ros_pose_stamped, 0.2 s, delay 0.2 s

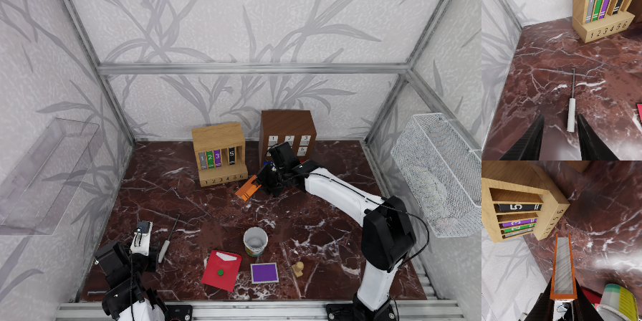R 386 -1 152, 34 55 -76, -44 -62 -65, 22. L 188 345 113, 79 0 -61, -10 -99 -12, 46. Camera -119 59 889, 64 0 -77, -1 -100 0
right_pose: {position: {x: 0.3861, y: -0.0014, z: 0.1522}, orientation: {x: -0.896, y: 0.279, z: -0.086, w: 0.333}}
right_gripper: {position: 0.0217}
left_pose: {position: {x: 0.1877, y: 0.3448, z: 0.1130}, orientation: {x: -0.895, y: 0.070, z: -0.439, w: 0.033}}
left_gripper: {position: 0.0458}

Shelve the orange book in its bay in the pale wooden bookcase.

right_pose: {position: {x: 0.4017, y: 0.0208, z: 0.1595}, orientation: {x: -0.908, y: 0.152, z: -0.251, w: 0.300}}
right_gripper: {position: 0.0000}
left_pose: {position: {x: 0.1812, y: 0.3338, z: 0.0627}, orientation: {x: -0.921, y: 0.101, z: -0.374, w: -0.036}}
left_gripper: {position: 0.0453}
